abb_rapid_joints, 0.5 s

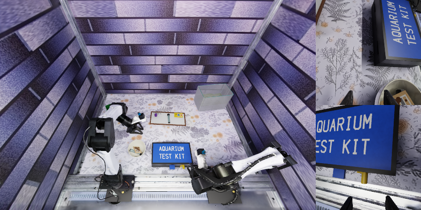R joints 106 53 39 -63 34 103, 47 -122 121, 49 33 -81, 8 -94 -33, 40. L joints -1 106 75 -78 49 92, 275 176 125, -21 -74 -64, -96 2 29, 39. Camera -143 68 886, 65 0 -76, 0 -100 0
T_ROB_R: MoveAbsJ [106.5,53.2,39.0,-62.9,34.0,102.7], vmax, fine, tool0;
T_ROB_R: g_MoveTo 39.9;
T_ROB_L: MoveAbsJ [-0.6,105.9,75.4,-78.1,49.3,91.5], vmax, fine, tool0;
T_ROB_L: g_MoveTo 39.3;

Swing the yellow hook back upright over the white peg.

Stop;
